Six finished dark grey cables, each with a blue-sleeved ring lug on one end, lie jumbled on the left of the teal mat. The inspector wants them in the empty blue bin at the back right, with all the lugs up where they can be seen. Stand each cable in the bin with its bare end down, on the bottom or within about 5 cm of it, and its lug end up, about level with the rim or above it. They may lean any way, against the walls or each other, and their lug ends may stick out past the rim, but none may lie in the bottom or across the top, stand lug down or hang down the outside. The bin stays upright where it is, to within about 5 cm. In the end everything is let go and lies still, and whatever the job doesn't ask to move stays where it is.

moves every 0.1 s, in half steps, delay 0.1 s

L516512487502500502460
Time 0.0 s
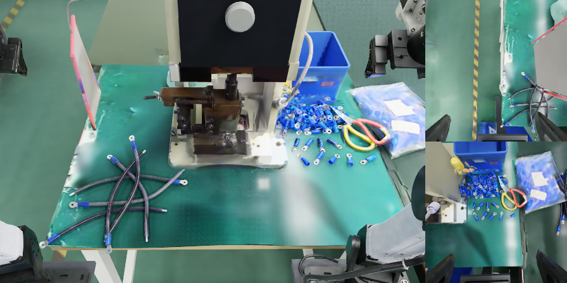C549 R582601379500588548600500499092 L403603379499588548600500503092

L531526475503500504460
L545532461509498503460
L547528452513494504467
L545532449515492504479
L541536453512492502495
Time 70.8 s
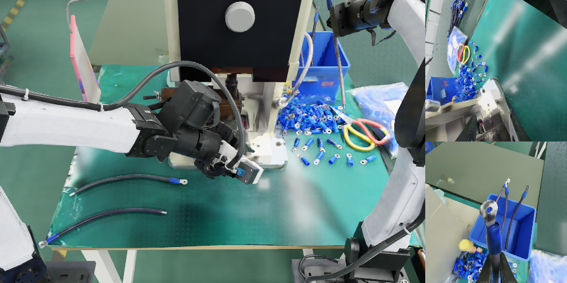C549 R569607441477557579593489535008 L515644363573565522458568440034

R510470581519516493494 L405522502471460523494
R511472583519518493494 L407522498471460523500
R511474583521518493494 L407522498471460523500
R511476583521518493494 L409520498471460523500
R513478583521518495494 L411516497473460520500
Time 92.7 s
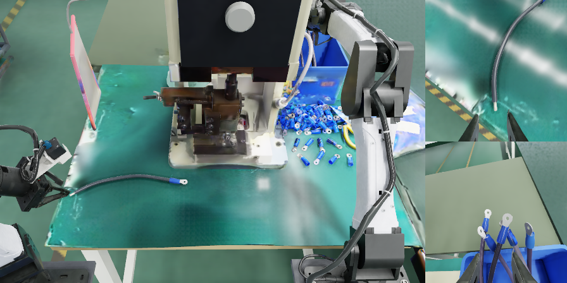C549 R565631484493549587599517499034 L419671362553575540559501419029

R501478480 L524538514491488497500
R503462465 L520534513491490497500
R503428455 L517532507487490496500
R506392446512500500500 L511524504489490496500
R507380442512500502500 L507518505491492497500
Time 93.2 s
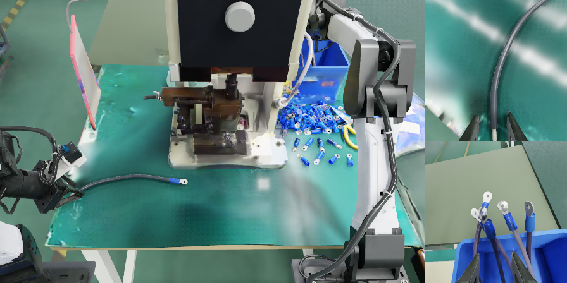C549 R565634478493554584599516498034 L424677366551575541561502421029

R509396438509498503500 L504516497491492497471
R508420436505496503500 L501516492490494498471
R508442430499496506500 L500516488490494498492
R511450427497496507500 L500516486490496498495
R515448427497496509500 L500516486490496498500
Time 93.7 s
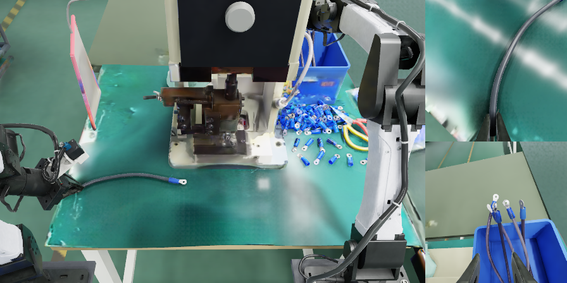C549 R564624465489555583598519500034 L424677368551574543562502421006

R517446427499496508500 L500516486490496500500
R515446425500494510500 L491492479490496500496
R513452423500494510500 L482470472490496500496
R511456426500494510500 L482444474496498499496
R509460424500494510500 L479422495510500502496
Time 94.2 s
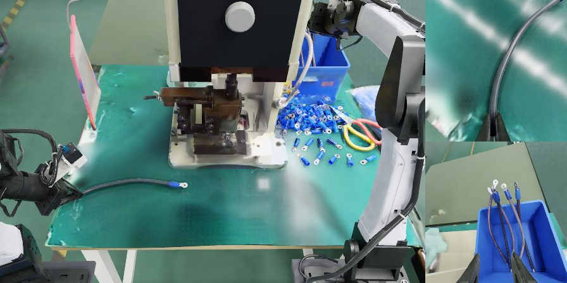C549 R566620453485558580597523502034 L425676359554577533564488424005

R509462424498494510500 L502410514520500499496
R509464424498494510500 L524412514521500493496
R509464426500496510500 L549424505512500486496
R509466424500496512500 L567432500505498479496
R509470424500494512500 L577440498498496476496
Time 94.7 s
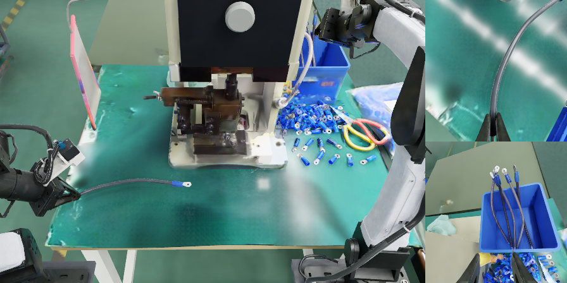C549 R567618439480560577596529503034 L430666355556576534562489422005

R507470424500494512500 L584448493490494471496
R505472424500494510500 L588456491479492469496
R502474423500494510500 L588460493473490468496
R505476424500494510520 L589462497469486468496
R505476424500494510520 L591462498467484471496
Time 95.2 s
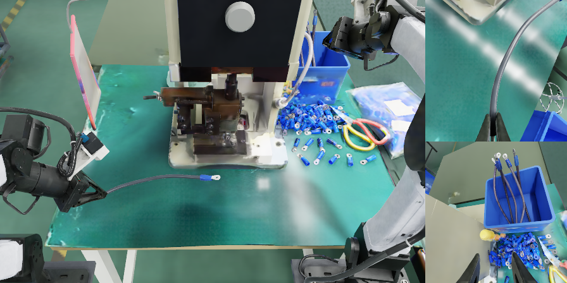C549 R569616425474562574594535503045 L447660353565572524558472424005

R503478425502494510509 L589462499465482471496
R501480425502494510500 L587464501464482473496
R500480423502494510500 L585464503462480475496
R501482425502494510500 L586462505462480477496
R499484425501494508500 L586456507464480479496
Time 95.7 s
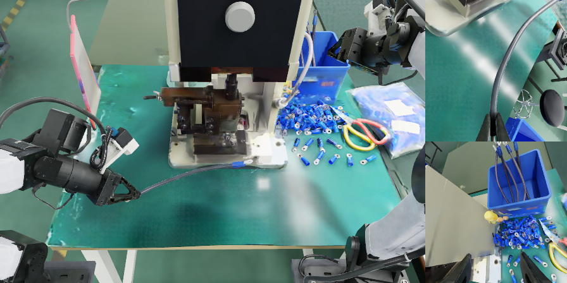C549 R570615411469562572591542502054 L465659350574566512557448436005

R497486426503494508500 L589448511468480479496
R497486426503494508500 L591444514470480478496
R497488426503494508500 L593442516470478478496
R497488428503494508500 L593444514470478478496
R495490428503494508500 L595442512470478478496
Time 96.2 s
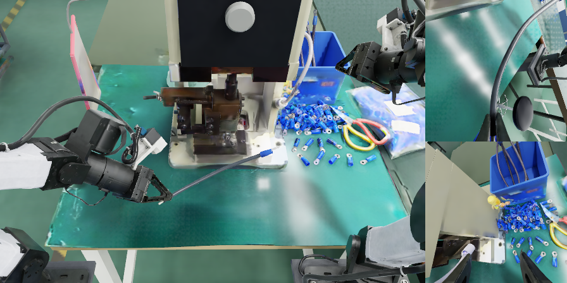C549 R570615396466561571588547501054 L482656348579561505556431454005

R493492428505494509500 L595442512470478476496
R491494429505494509500 L595440512470478476496
R489496427505494509500 L597440512470478476496
R485496429505494509500 L597440512470478476496
R484498432507496509500 L599440511470476474496
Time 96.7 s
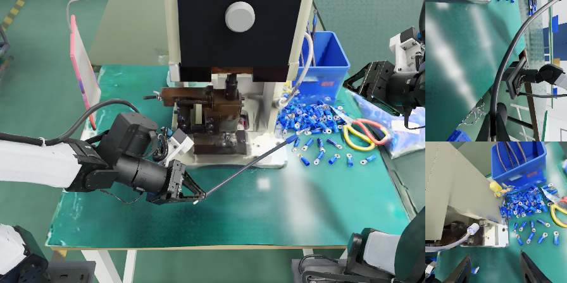C549 R570615382463560571585553500054 L500653346585553502551418475005

R482500432507498509500 L597440512470476474496
R480510434506498511500 L599440509470476474496
R477516439504498512500 L599438509470476474496
R480510461503498508500 L571444513479480479496
R481516483501496508500 L565446514481480479496
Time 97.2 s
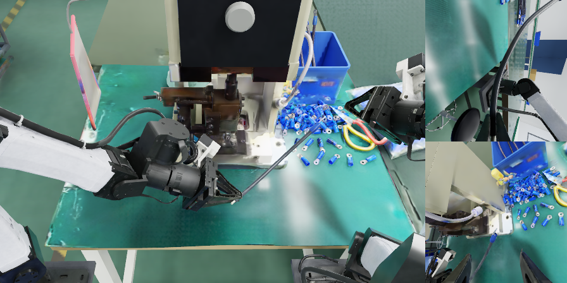C549 R567618370461557573581559498054 L516650344590544502544410498005

R483524495499498508500 L565444514483482478496
R482534499494498511500 L571442511485484478496
R483520496495500509500 L553446514491488481496
R488512502497500507500 L547446515493488481496
R493510507 L545446513495490481496
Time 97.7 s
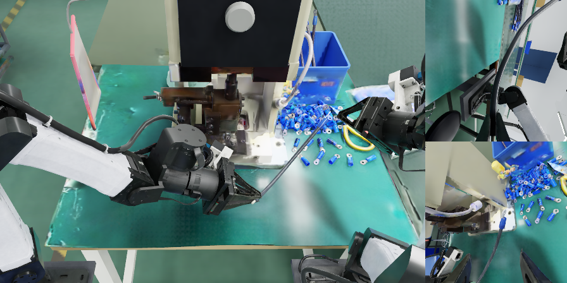C549 R565622370458556571578562497054 L524648344592539504538408512005

R493512509 L548446511495490481496
R493514507496500503500 L544448511497492482496
R495514507494502503500 L541448514500492484496
R497514507494502503500 L538446512500492484496
R497514507 L540446512499492482496
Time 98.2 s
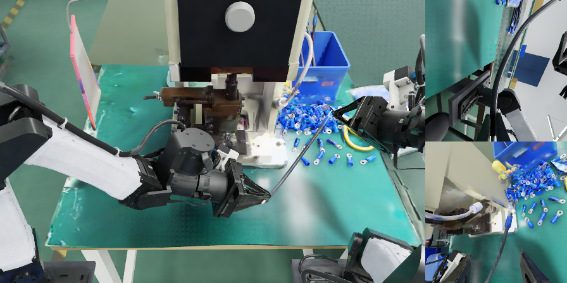C549 R564624373457556571578563497054 L528648343593536506534408519005

R497514507 L540446512499494482496
R498510502 L534450513502494484496
R498506500 L526450514504496485496
R498504498 L524448512506498485496
R498504498 L522448513508498487496
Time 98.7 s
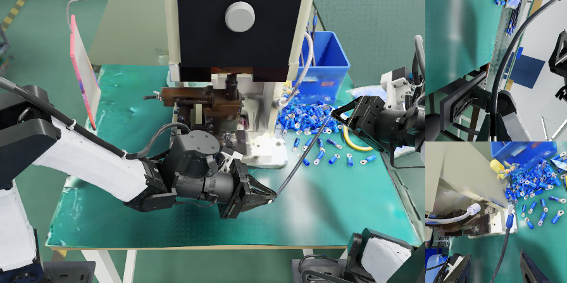C549 R564625374457557570577563496054 L530647343594534507532408523005

R500504498 L522448513508498487496
R500504498 L522448513508498487496
L518458509506498489496
L511474504505500493496
L504486501
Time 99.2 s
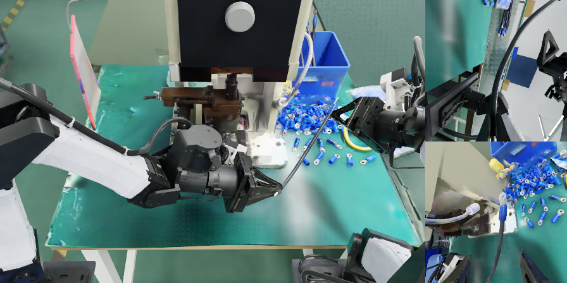C549 R564626374457557570577564495054 L533642345595530509527406521005

L502492500
L500494500
L500494500
L500494500
L500494500
L500494500
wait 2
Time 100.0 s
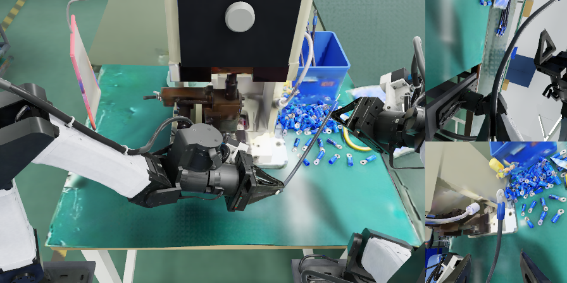C549 R564626374457557570577564495054 L533642345595529509527406520005

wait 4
R490520516497502505500
R482540531493506509500
R475550536491508509500
R479552536487510508500
R486540530489510506500
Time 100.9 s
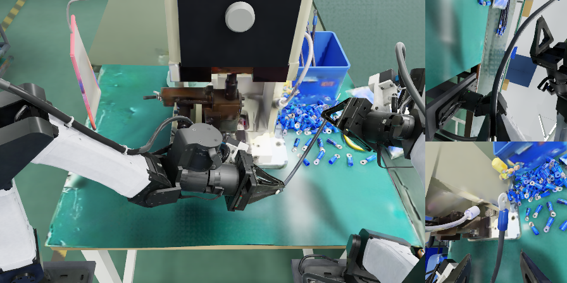C549 R560631379455555570576565498054 L533641345595529509526406520005

R492530526490510503500
R495522517492508503500
R498516512494508501500
R501510508494506501460
R501508504496504501460
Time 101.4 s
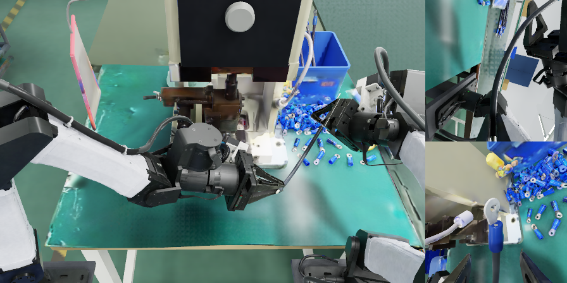C549 R558636383456557569575566493033 L533641345595529509526406520005

R501506504496504501468
R500504502498504500486
R503502504498504500493
R503502504498504500494
R500502502498502500494
hold
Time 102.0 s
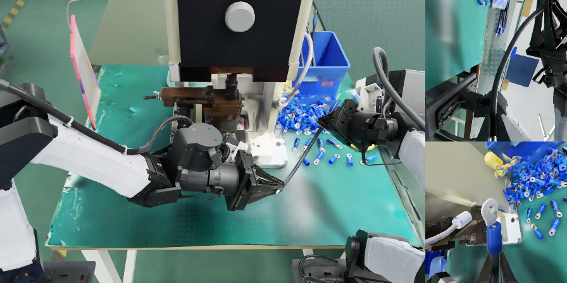C549 R558636383456557569575566493008 L533641345595529509526406520005

hold
L500502500500500500530
L500500500500500500530
L500502500500500500519
hold
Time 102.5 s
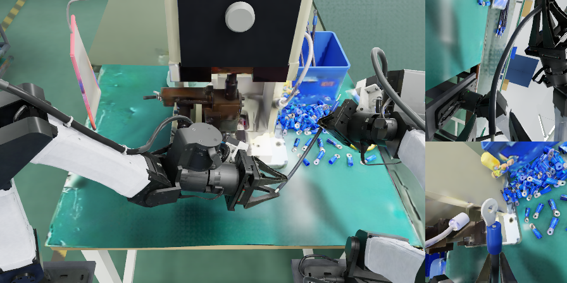C549 R558637384458558569575566490008 L533641345595528509526406520034

R498496500
R498496500
R498496500 L496502501
R498496500 L494502499
R506488511507498493494 L490500500
R514478522512498486494 L486502498
R522462541521498477494 L483506496
R533444558529500467494 L479512495
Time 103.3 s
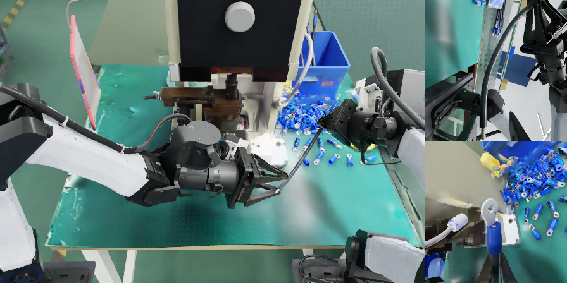C549 R559637385458558570576564492008 L533638345596526510524405519034

R535430570536502460494 L475516496
R533428572536504456494 L471520494497500507500
R531430572536506456494 L469524495495500507500
R531426572536508456494 L467530497495500509500
R529426570534510456494 L467532497495500509500
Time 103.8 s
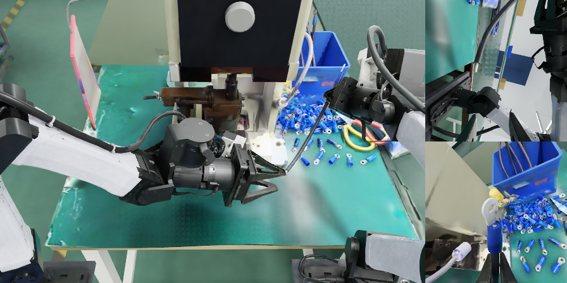C549 R563626399471549582589545505008 L531635345597524510522404518034

R529424568534512456494 L467532495493502509500
R529422568532514459494 L467532495494502511500
R529422568532516459494 L467532495494502511500
R529422568530516461494 L467532495495502509500
R529422568529516463494 L467532493495502509500
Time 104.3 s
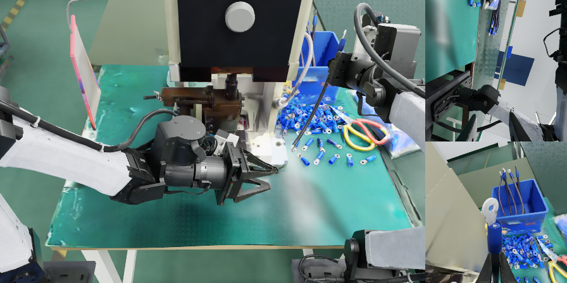C549 R566613414485535592598520508008 L527634345597524510522404518034

R529420568527516466494 L469534493495502509500
R526418567525516466494 L469530493495502509500
R524420567523514468494 L469530495495500509500
R525420569522514470494 L467530495495500509500
R525426571520514473494 L469532495495500509500
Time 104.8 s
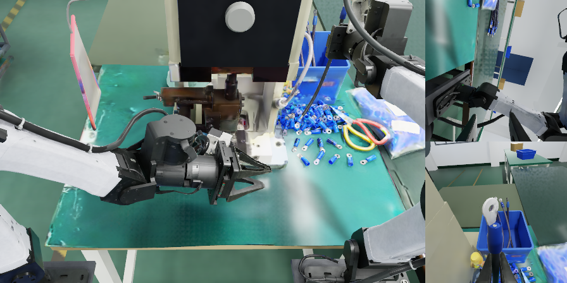C549 R568603426495525597600503504008 L524632344597523511521404517034

R523428571520514475494 L469532497493500509500
R521432574518512475494 L469532495493500509500
R520438576519512477494 L469532495495500509500
R520444578517512477494 L469532495495500509500
R518450580515512479494 L469532497495500509500
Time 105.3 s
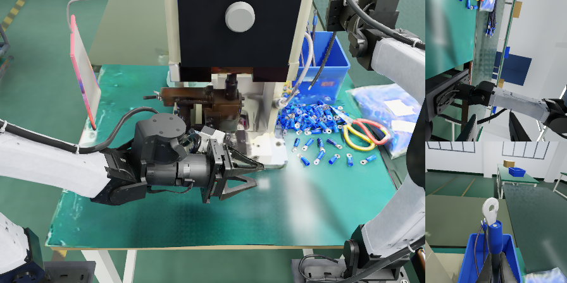C549 R571594442502515599599489499008 L521630344597522512519403517034

R516456580515512479494 L471532496495500509500
R515460583515510481494 L471532496495500507500
R512472581511510482494 L471532494495500507500
R511478583510510484494 L471532494495500507500
R508490582510510486494 L473526496495500507500
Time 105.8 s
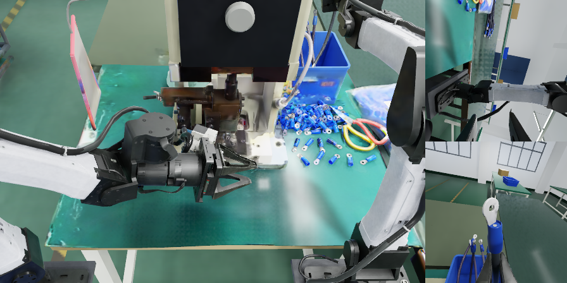C549 R572592459507510599598479495008 L517629344597520513518403516034

R508498580510510486494 L473526496495500507500
R507518570504510487494 L473528496495500507500
R506530564500510486494 L473532496495500507500
R502540554496510486494 L475534496495500507500
R503544546492510487494 L475532496495500507500
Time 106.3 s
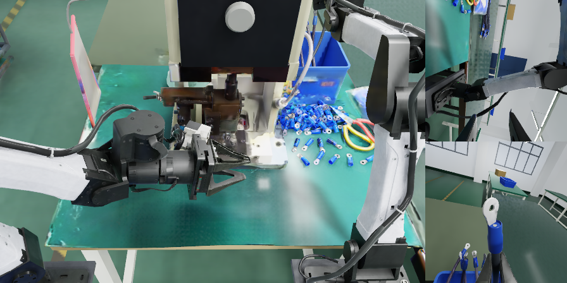C549 R572600474510510599596472493008 L515626344597517514515402515034

R504550538490508489494 L475530496495498507500
R503554534488508490494 L475528498497498505500
R505560532488508490494 L475530498497498505500
R503564530486506488494 L476530500495498507500
R503538520491506491494 L480530501495498507500
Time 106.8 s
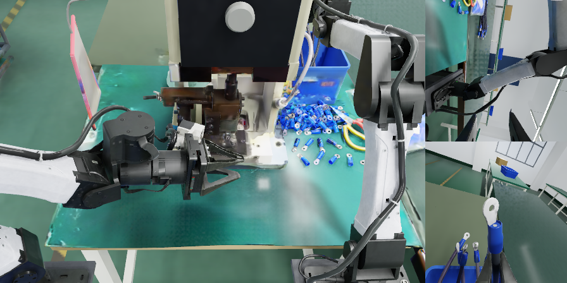C549 R571616480513520597594466495008 L512624343598515515512402514034

R505532517493506491494 L480530501495498507500
R504522516495506493494 L482538499495498507500
R504528516495506493494 L482538499495498507500
R504522512497504494494 L484538500493498509500
R505520509497504496494 L484534502495498507500
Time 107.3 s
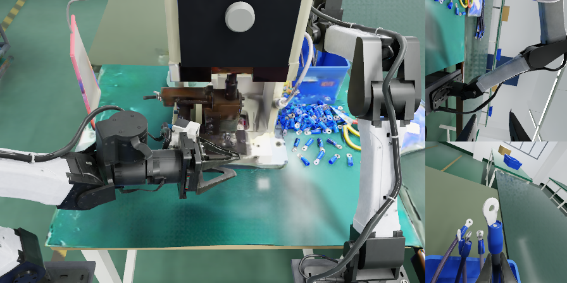C549 R571625482514527595593462497008 L510623343598513516511401513034

R505514509 L484532502495498507500
R505518507 L486536500493498509500
R505522507499504496494 L488536500493498509500
R505526505497504496494 L488538500493498509500
R505530505497504496494 L488542500493498509500
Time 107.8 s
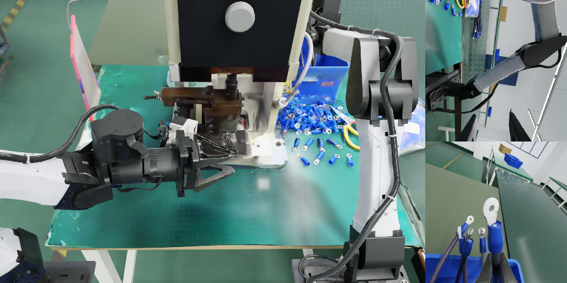C549 R571626482514527595592462497008 L509621344598511517509401512034

R505534505497504496494 L486542500493498509500
R505536503495504497494 L486542500493498509500
R504534501495504497494 L490530502495498507500
R506530499495504497494 L492522503495498505500
R506528499495506497494 L492524503495498505500
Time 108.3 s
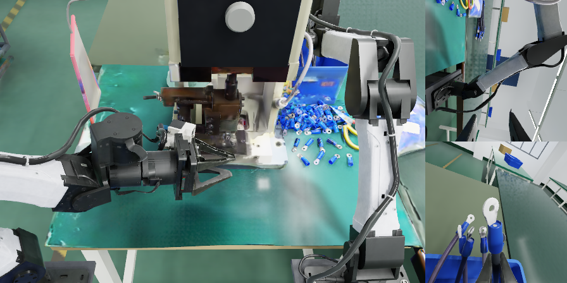C549 R571628483514526596592462497008 L508623343598513517510401513034

R506526499495506497494 L492524503495498505500
R504524501495504497494 L494520501497500505500
R504524501495504497494 L498512500
R504522501 L500508500
R504512499 L500506498
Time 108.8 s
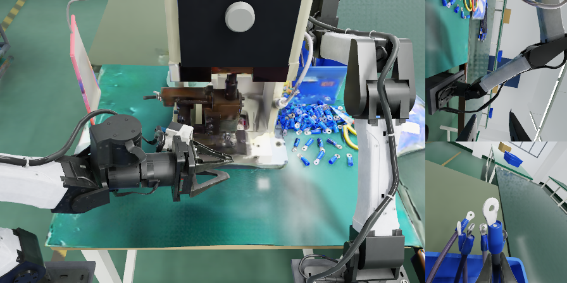C549 R571631483516527595592460496008 L507625344597514518512402514034

R502504500 L500506498
L502504498
L502504498
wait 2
R502500500500500500528
R502502500500500500528
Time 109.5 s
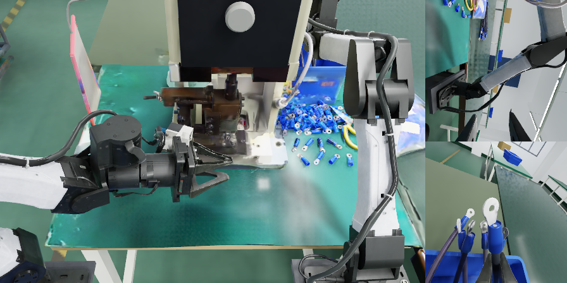C549 R571631483516528595592460496015 L507626344597515517512402514034

R500502500500500500518
R500502500
hold
hold
R497492482
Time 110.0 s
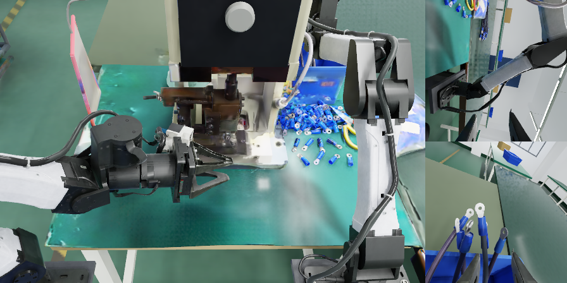C549 R571631483517528595591460496034 L507626344597515517513402514034

R495480464
R490456445
R486402433510500502500
R489362429514498510500
R495358426509498519500
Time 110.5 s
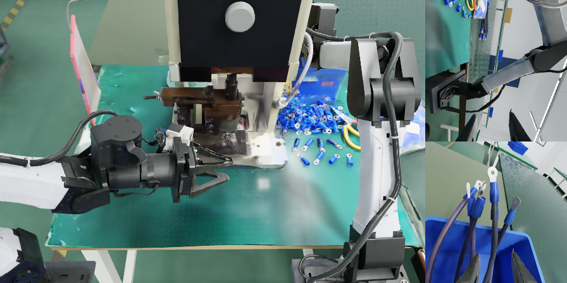C549 R570635473517535592591459499034 L507626344597515517513402514034

R502380423499498531527
R505398424494496539527
R506410432492498544512
R510416444494500543500
R505418455498500541500
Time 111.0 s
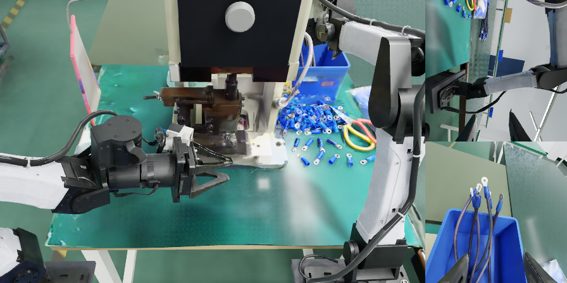C549 R572625458510551586597475503060 L507626344597515517513402514034

R500414476509498531500
R499402482514500526500
R499400480512500524500
R501402480512500523500
R504400483513500520500
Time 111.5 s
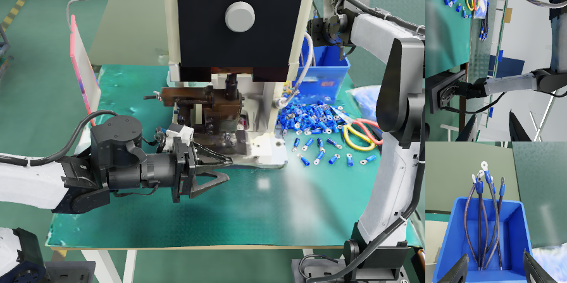C549 R572625453503558581599489504060 L507626344597515517513402514034

R504404483513500518500
R501406482513500518500
R501406482513502518500
R502408486515502516500
R503410491518500511500
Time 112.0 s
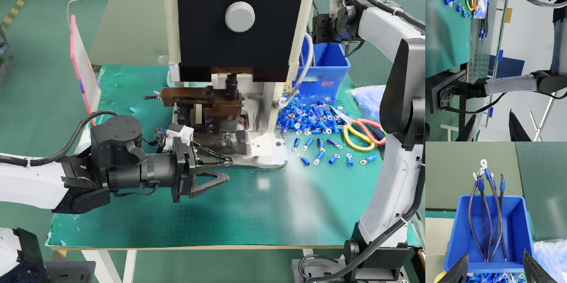C549 R572622450500562579600497503060 L507626344597515517513402514034

R503414493518500509500
R503418493517500507500
R501420494517500507500
R503420493517502505500
R503428495515502506500
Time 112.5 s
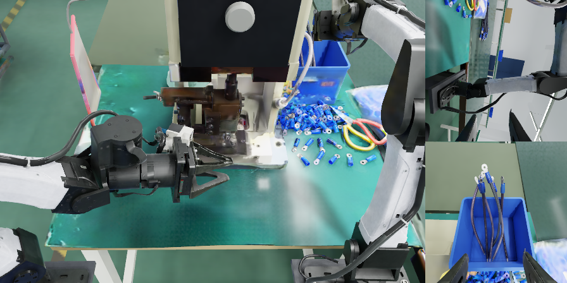C549 R572617449498559581600499503060 L507626344597515517513402514034

R502454498510500502500
R500490500
R500512502
R500516502
R500514502
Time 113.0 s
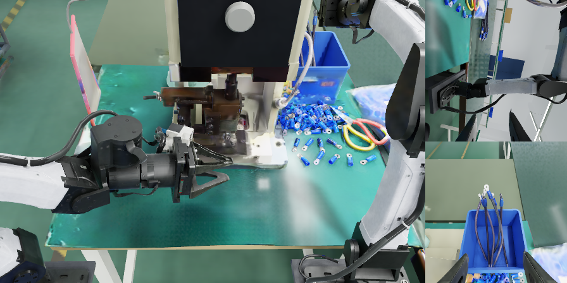C549 R572610449497554584600500503060 L507626344597515517513402514034

R500514502
R500514502
R500514502
R500514502
R500514502
R500514502
R500514502
R500514502
R500512500
R500508500
R500506500
R500506500
R500506500
hold
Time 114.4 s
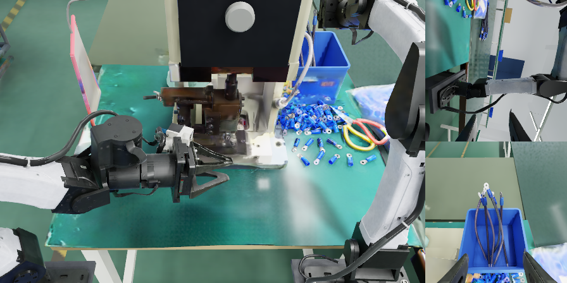C549 R572611449497555584600501503060 L507626344597515517513402514034

hold
hold
hold
hold
hold
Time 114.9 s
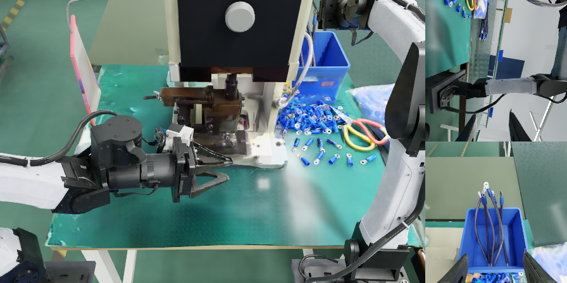C549 R572612449497555584600501503060 L507626344597515517513402514034

done
